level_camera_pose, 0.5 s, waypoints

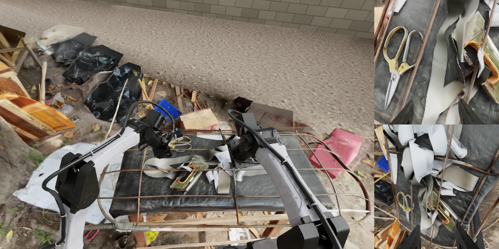R 190 623 388, -7 94 34, 17 34 -92, 39. L -76 716 484, 43 88 20, 34 5 -94, 54. Camera 830, 1 74 67, 100 -2 0
R548656347493594534517534408039 L481679371543588520534505406054

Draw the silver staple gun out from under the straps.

R548656347493594534517534408040 L498683347518597518570500428054
